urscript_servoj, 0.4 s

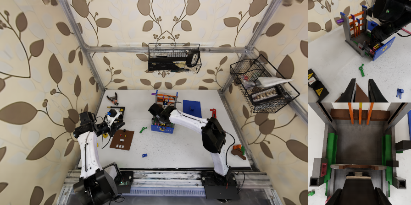R joints 51 121 99 -51 27 55, 358 12 107, 52 -7 -85, -15 -99 -1, 44. L joints 27 61 53 -60 62 65, 247 265 242, 57 -70 -43, -78 -63 0, 20. Camera -127 70 889, 63 1 -78, 1 -100 -1
servoj([0.8892, 2.1056, 1.7298, -0.8927, 0.4666, 0.9596]) # right
rq_move(135) # right
servoj([0.4669, 1.0578, 0.9243, -1.0429, 1.0787, 1.1312]) # left
rq_move(201) # left

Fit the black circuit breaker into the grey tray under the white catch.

servoj([0.8982, 2.1048, 1.7210, -0.8760, 0.5129, 0.9654]) # right
rq_move(255) # right
rq_move(199) # left
